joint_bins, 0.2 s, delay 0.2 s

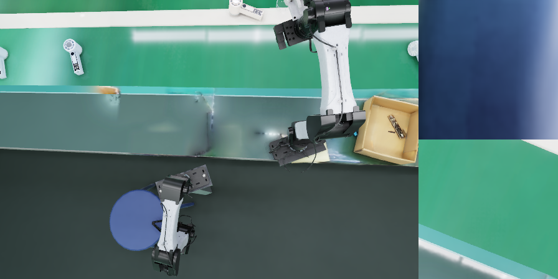R joints -13 77 95 -83 -6 -12, 277 -278 297, 44 0 -90, 0 -100 0, 95. L joints 149 203 87 28 82 -2, -97 483 -326, 51 85 -14, 7 12 99, 35. Camera -136 37 1037, 25 4 -97, -32 -94 -12

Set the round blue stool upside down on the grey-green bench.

128 128 128 128 128 128 255 128 127 125 135 127 124 0
